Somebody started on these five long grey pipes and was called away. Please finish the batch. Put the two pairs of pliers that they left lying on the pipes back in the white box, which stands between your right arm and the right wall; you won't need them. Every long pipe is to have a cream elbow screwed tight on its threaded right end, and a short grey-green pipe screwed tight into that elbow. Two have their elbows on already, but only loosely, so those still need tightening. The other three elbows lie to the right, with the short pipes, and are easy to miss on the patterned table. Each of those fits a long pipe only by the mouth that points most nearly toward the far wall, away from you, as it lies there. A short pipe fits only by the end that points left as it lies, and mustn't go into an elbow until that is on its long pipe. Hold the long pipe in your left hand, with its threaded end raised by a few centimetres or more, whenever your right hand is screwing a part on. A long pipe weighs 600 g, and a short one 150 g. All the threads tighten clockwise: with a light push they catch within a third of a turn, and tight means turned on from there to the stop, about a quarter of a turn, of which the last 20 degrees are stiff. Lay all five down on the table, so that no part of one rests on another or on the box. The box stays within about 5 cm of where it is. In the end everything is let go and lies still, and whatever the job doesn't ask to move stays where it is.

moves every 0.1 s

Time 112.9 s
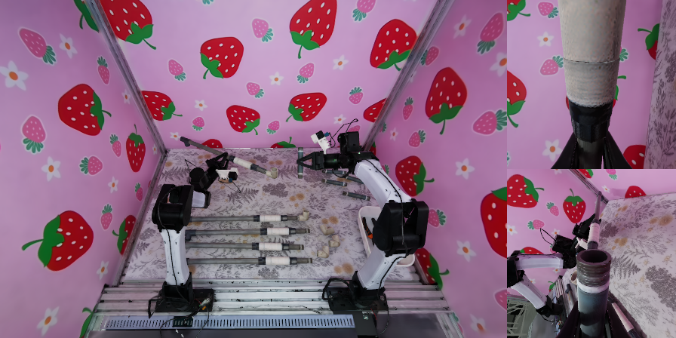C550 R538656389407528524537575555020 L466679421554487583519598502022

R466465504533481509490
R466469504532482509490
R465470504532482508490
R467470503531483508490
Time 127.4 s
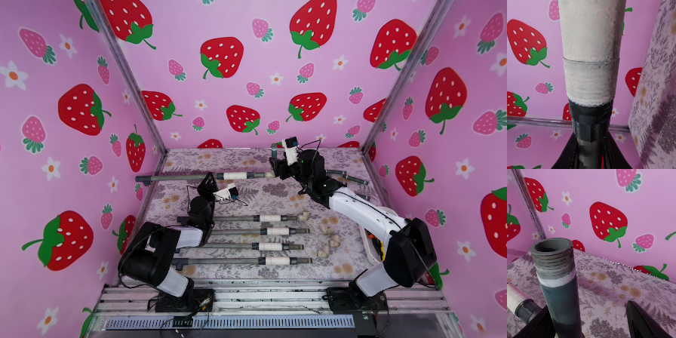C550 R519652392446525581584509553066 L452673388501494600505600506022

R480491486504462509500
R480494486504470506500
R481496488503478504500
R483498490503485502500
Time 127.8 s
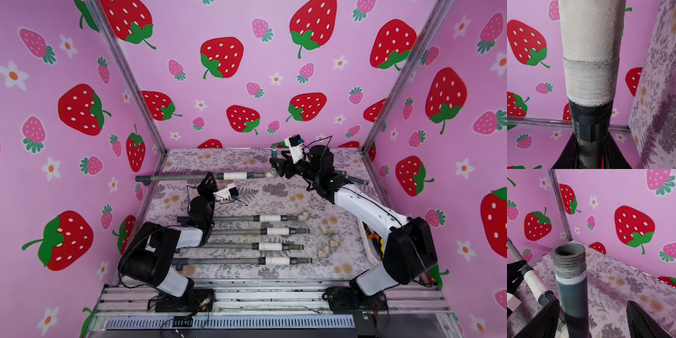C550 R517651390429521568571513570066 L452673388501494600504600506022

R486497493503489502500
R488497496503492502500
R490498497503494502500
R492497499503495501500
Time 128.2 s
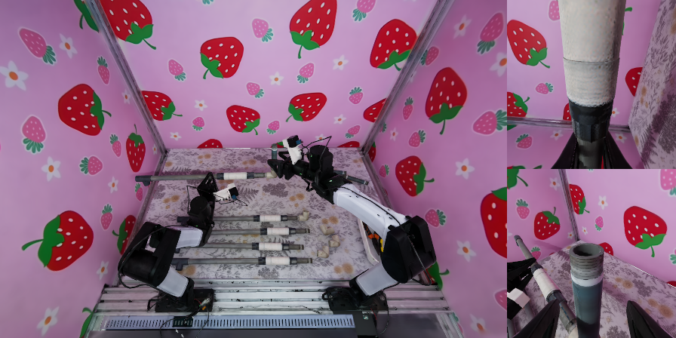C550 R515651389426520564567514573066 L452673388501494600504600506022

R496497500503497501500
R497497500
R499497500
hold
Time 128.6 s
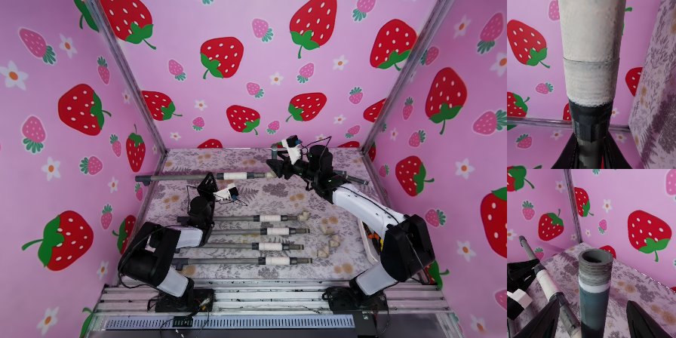C550 R514650389423518562564512576066 L452673388501494600504600506022

hold
hold
hold
R499501501498501501487
R498501502496501502487
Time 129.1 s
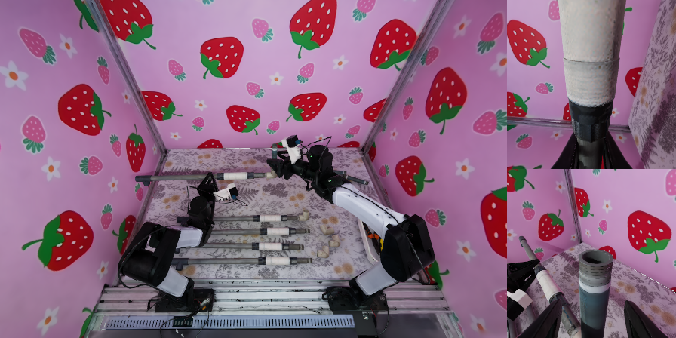C550 R514650389423518562564512576058 L452673388501494600504600506022

R498501502496501502474
R498501502497501502481
R499499501498501501490
R499498501
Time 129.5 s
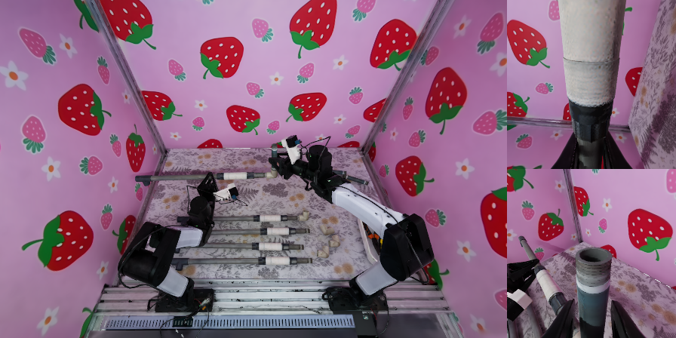C550 R514651390423518562564513576036 L452673388501494600504600506022

R499498501
R499499501
R499499501498501501463
R500501501498501501464
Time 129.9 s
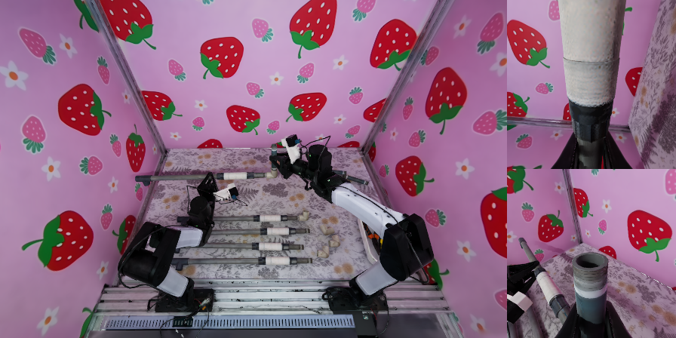C550 R513650390424518562564514575021 L452673388501494600504600506022

R500502501498501500479
R500501499499500500480
R500501499499500500480
R500501500499508499490 L500498495500498500490
R501501501499516497490 L500497491500496501490
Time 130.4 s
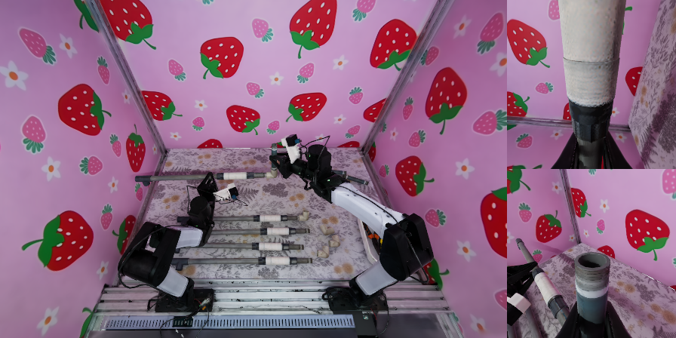C550 R513650391427518565568514572021 L452673388499495600504600505022

R502501501500523496490 L500496487500495501490
R504500499500526495490 L500495483500494501490
R505499496500527496490 L500494480501494501490
R506500496499528495490 L501494480501494502490
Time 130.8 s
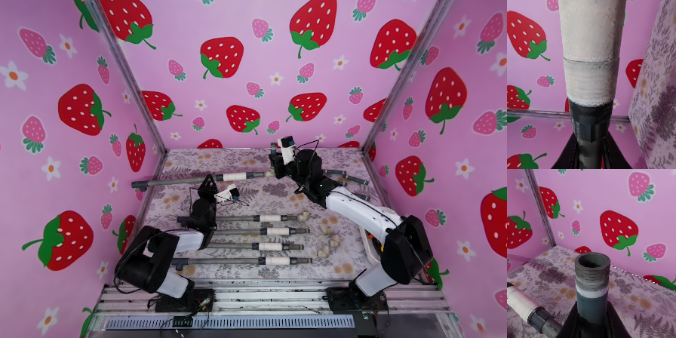C550 R514650392447520582585508553021 L452673384492495600502600505022

R507502497499528495490 L502495481500494502490
R508502498499529495490 L502494481500494502490
R507504499499529496490 L501495481500494503490
R506508500498529496490 L500498481499493503490
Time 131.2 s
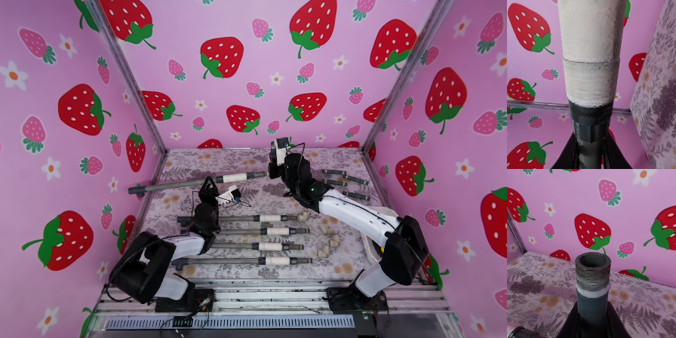C550 R514647391470521593595501530021 L452670379485494599502600507022

R507511500497531496490 L502500481498494504490
R511511501498533496490 L506500481498495504490
R514510501499534495490 L508498481498497504490
R516509500500535495490 L510498481498498505490
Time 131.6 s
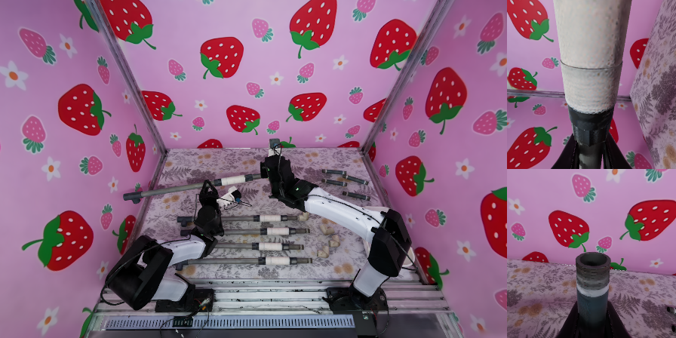C550 R513648391497523597600496504021 L451670375475494597500600506022

R516508499501534495490 L511498482498498505490
R516507498501534495490 L512499482498499504490
R517508497502535494490 L513500482498499504490
R517506496502535494490 L513499483498499504490
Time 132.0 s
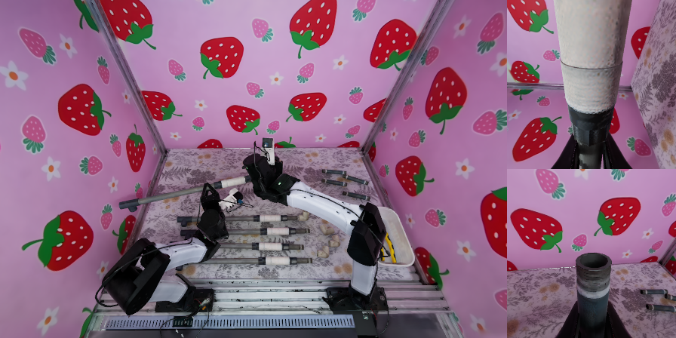C550 R514649392526522594596490476021 L451669370467495594498600505021

R515509501495526492490 L512500487499502503490
R513511505488517490490 L512501492499504503490
R515511503489510492490 L513501496499507503490
R516511498492506493490 L515502498499509503490
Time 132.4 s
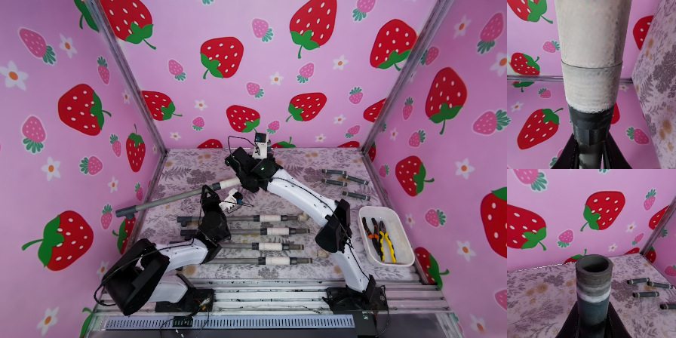C550 R512648394540527588592485463021 L450668368462495592497600505021

R518513497494504494540 L517503499499510503490
R515511499495503494540 L514503499499509503490
R512509500496503494535 L512503500499508502490
R510508500497502494506 L505504500499505502490
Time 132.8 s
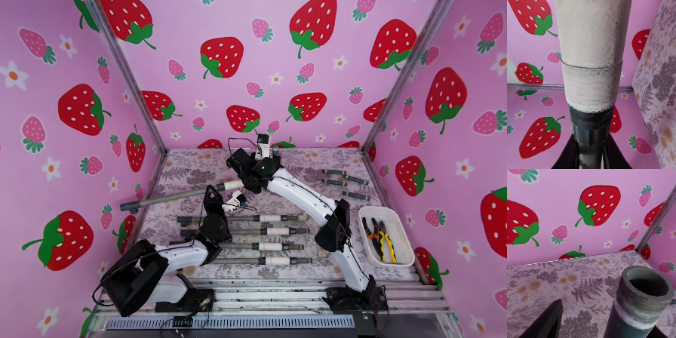C550 R515650393543529586590482461061 L454667367469494595497600506021

R507506501498501496500 L500505500498502502490
R504504501499501497500 L499505501
R502500501 L499503501
R501497501 L500502501
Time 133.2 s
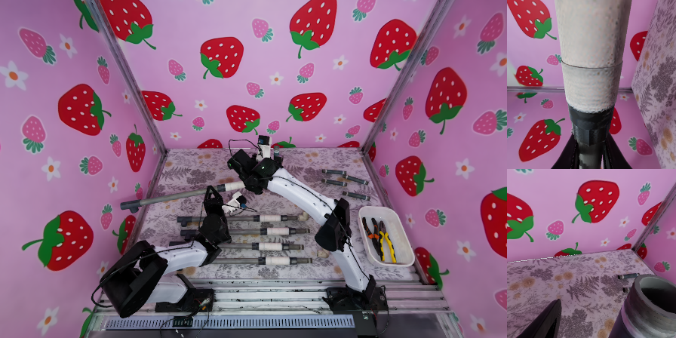C550 R516652393544530585589478461062 L455668367470494595496600505021

R496494493 L500502501
R493492487502500501500 L500502501
R491491483 L500502501
R491493481 L499502500
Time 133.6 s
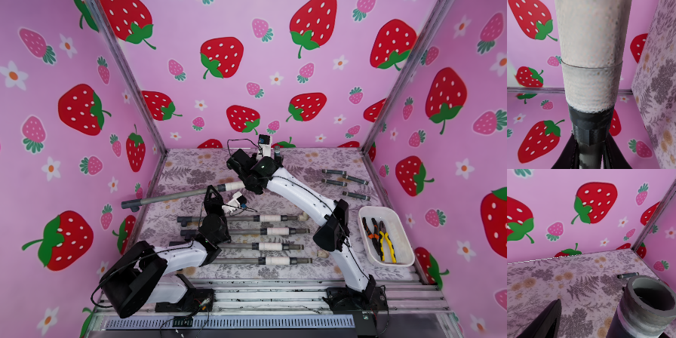C550 R516650391544530585590480460062 L455668367472494596496600505021

R490496482 L499503500
R491499484502500499500 L499503500
R492500485 L499503500
R492499486 L499502500
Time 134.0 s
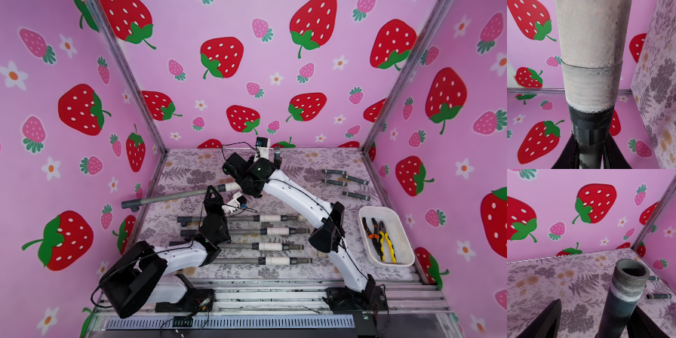C550 R514649387544529585590480460062 L455668367472495596496600504021

R493497487
R494497488
R495498490
R496499492
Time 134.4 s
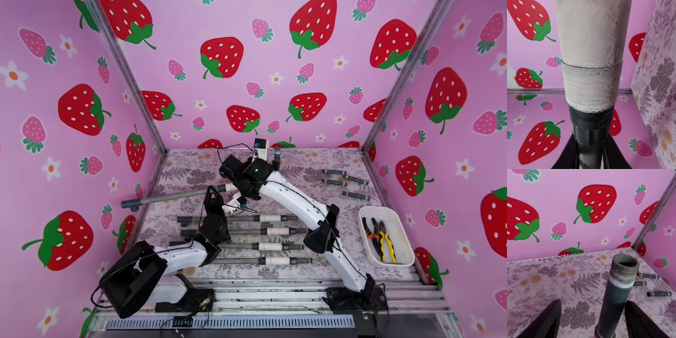C550 R512648385544529585590481460062 L455668367472495596495600504021

R498500495
R499500496 L498499500
R499500497 L498499500
R499499497
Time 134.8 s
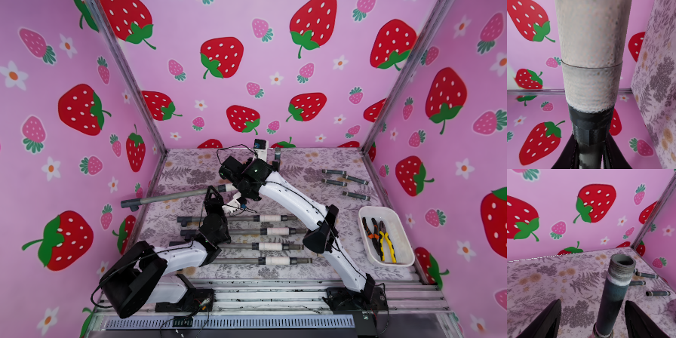C550 R512648385544529585590481460062 L455669367472495596494600503021

R498499497
R498500498
hold
hold
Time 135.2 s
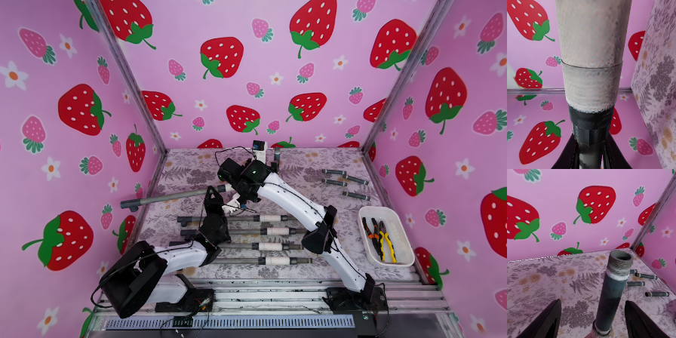C550 R512649384544528585589480460062 L455669367471495596494600503021

hold
hold
hold
R503502491497493502484 L503506509493500497490
R506505481493486502484 L505513517485499495490
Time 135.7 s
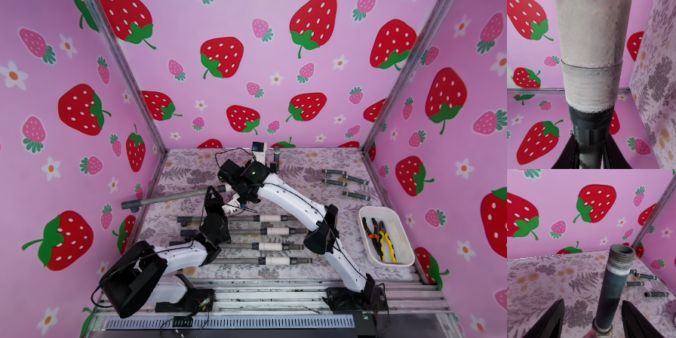C550 R512650384544528585589478460057 L455669368471496596495600503021

R516506477491479505491 L508519526478499494490
R516494483493476515500 L508523529474500494490
R517498490493474516500 L509530528471501494490
R514507496491473514500 L509539528468501495490
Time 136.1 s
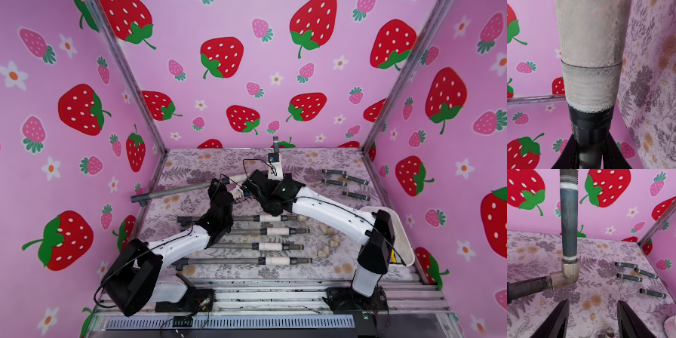C550 R525656374528540588595473482048 L458672379471519594505598482021

R513516498490471511500 L509546527465502496490
R511518496489469509500 L506546525465501496490
R511516493490468509500 L501542525466500496490
R510512492491468509500 L497535526469499495490
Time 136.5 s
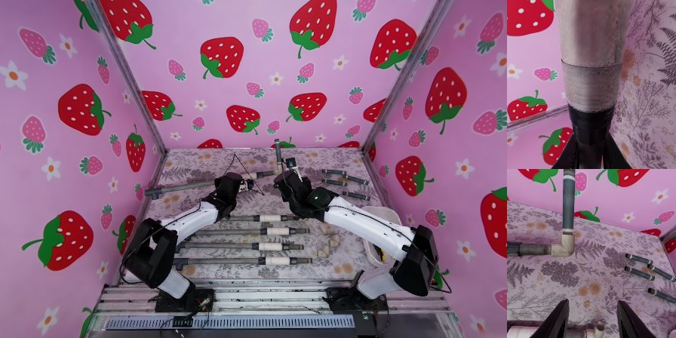C550 R536665372508553584597477505048 L462686390476550583509586451021

R500505494494474508500 L495521516478499497490
R499507492494473507500 L492517516479499497490
R502510491493472507500 L490516519478499498490
R503510490494475506500 L491511518481500499490
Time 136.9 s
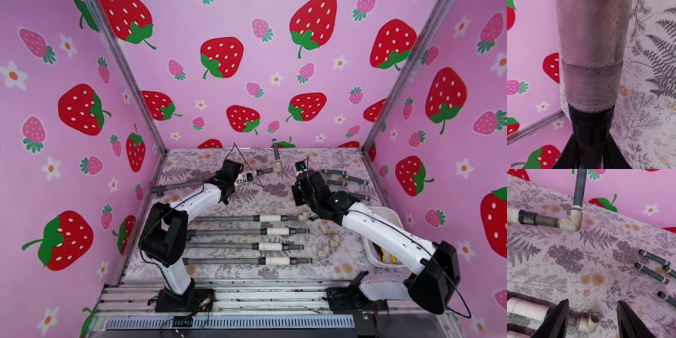C550 R543671370492562578595482524048 L462693400479567571514574434021

R506507489495475507500 L485511520480499499490
R504508487495472507500 L480512517477500499490
R502509487496475506500 L482510515479500500490
R504508487496474506500 L479512515478501500490
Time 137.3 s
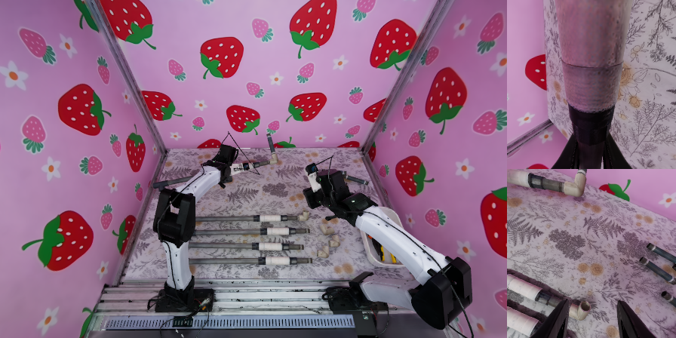C550 R550675369481567572592487536048 L459696410482577561519563425021

R501507485496473506500 L479513508477502501490
R503509484495474506500 L481513507476504501490
R498505486497479506500 L485509497481504501490
R493503485498479506500 L488510489481504502490
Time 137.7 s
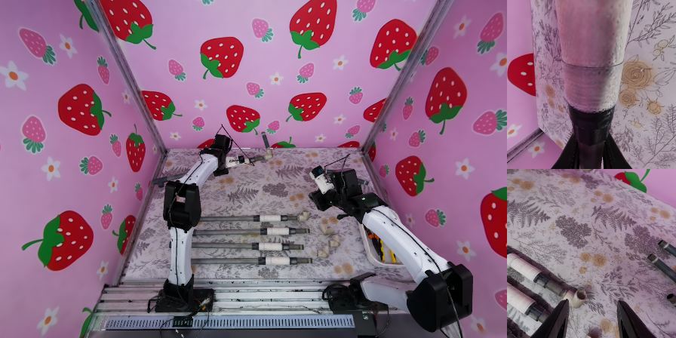C550 R555679367469571563586493551048 L453701419485586549522551417021

R493502486499481506500 L491511484481504502490
R496503487499482505500 L493511487482504502490
R497503489499484505500 L493511487484504502490
R495502489499485505500 L491509484484504502490
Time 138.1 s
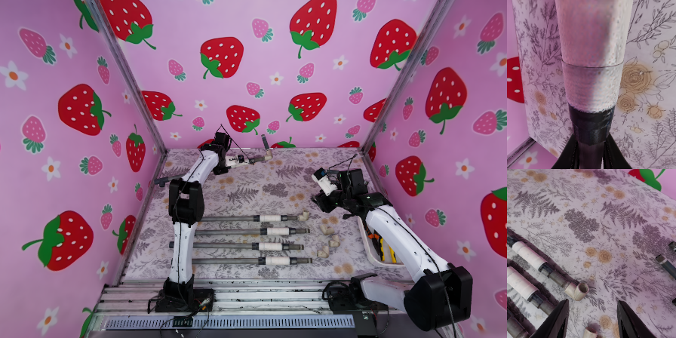C550 R557680365463573558581495558048 L454704422487590542522544413021

R494502490499486505500 L489507483485504503490
R494502491500487505500 L489505483486503503490
R494500492500488505500 L490505483486503502490
R495499493501489505500 L491505482486503502490
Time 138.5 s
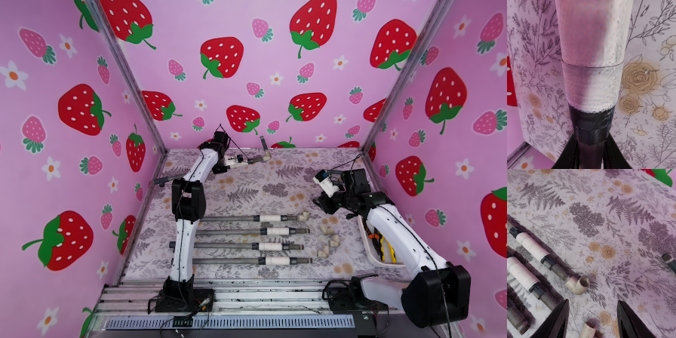C550 R559683363459574552577498564048 L452707424487592537523539411021

R493498494501490505500 L492503480487504502490
R491496495502491505500 L493501478488504503490
R490495496502492505500 L493499476488504503490
R490494497502493505500 L494497478489504503490
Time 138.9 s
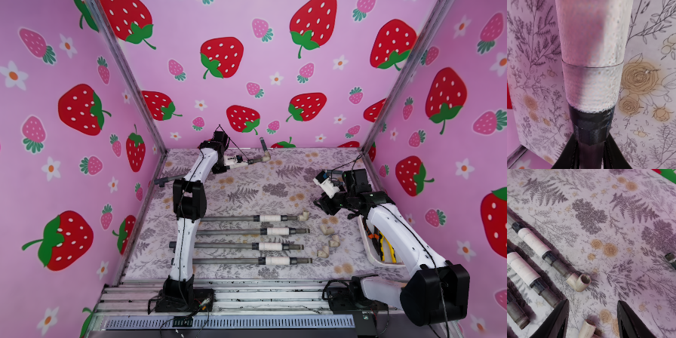C550 R559684363458575550575499566048 L452708424488593535522537410021

R491494497502493506500 L494497479490503503490
R491493497503494506500 L494498479490503503490
R492493498503495505500 L494500479491503503490
R493495498503496504500 L494501481492502503490
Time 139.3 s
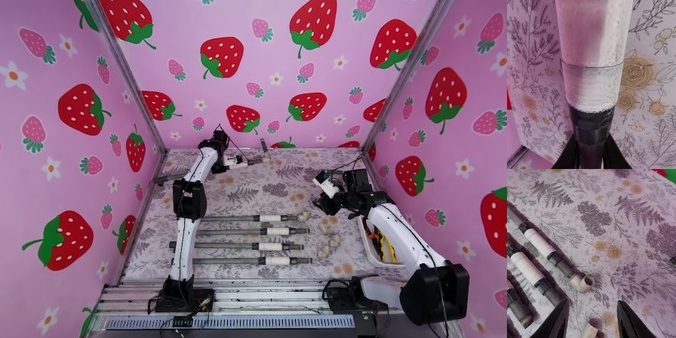C550 R558683362454574549573501568048 L451707422488594533520535408021

R495496499502497503500 L495501483493501502490
R497497499502498502500 L496500486494500502490
R499498500 L497499489496500501490
L499498492
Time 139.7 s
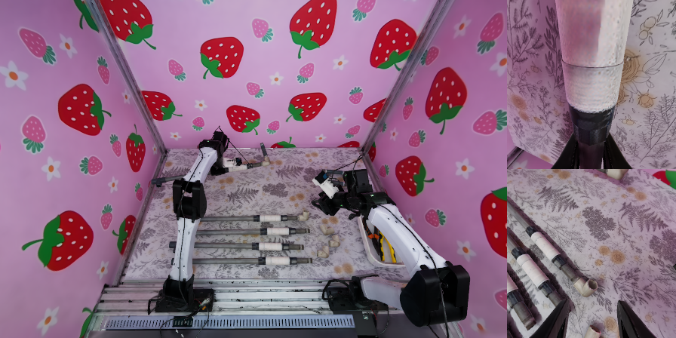C550 R557682362450572549571501570048 L450708419487595528518530406021

L500497496
L500496498
L500495499
L500493501
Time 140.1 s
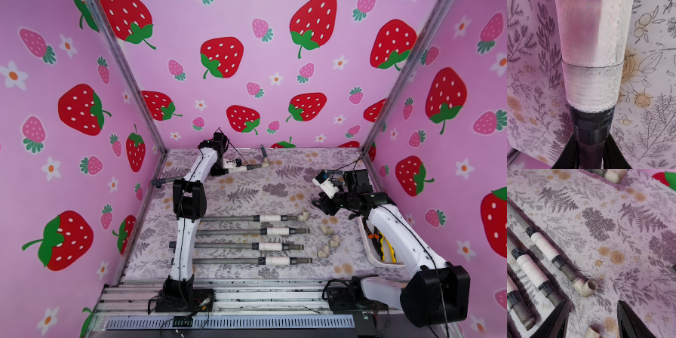C550 R557682362450571549571501570048 L450710418486596526518528406021

L500493501
L501493501
L501495501
L500498501
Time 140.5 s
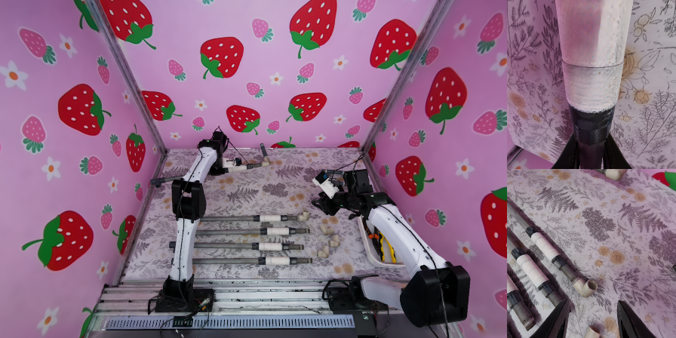C550 R557682362450571549571501570048 L450707418487595527518530406021

hold
L500503502
L500502502
L500502502
L500502502
L500502502
L500502501
L500502501
L500502501
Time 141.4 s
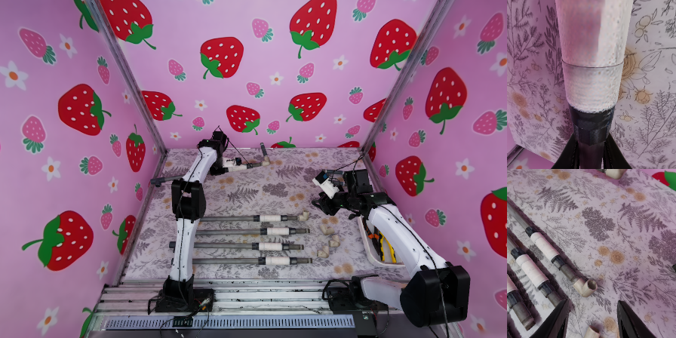C550 R557682362451571549571501570048 L450707419487595528518530406021

L500502500
L500502500
L500516500
L500529499
L500537498
L499532497500499499490
